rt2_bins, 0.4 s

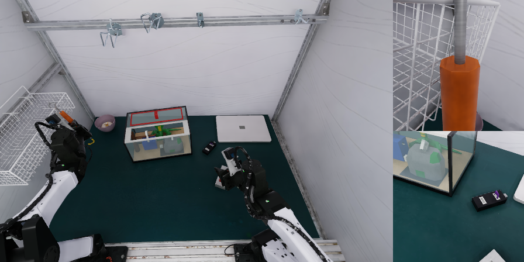R 267 -173 203, 78 46 -43, 51 -86 0, 56. L 409 423 317, 89 45 -3, 45 -87 21, 18. Camera -129 -75 856, 67 0 -74, -2 -100 -2

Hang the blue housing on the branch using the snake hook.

0 128 128 128 128 128 129 104 128 128 128 128 128 128 255
